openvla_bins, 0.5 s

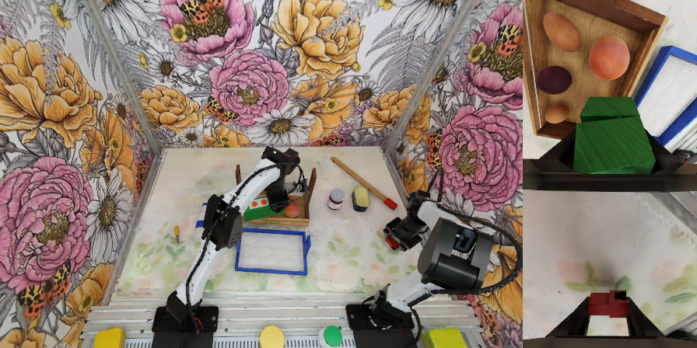R 489 254 896, 0 63 78, 52 66 -54, 47. L 53 114 909, 3 64 77, 26 74 -63, 58. Camera 889, 0 -63 -78

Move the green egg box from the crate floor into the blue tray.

132 122 133 128 80 69 109 127 134 109 123 71 53 129
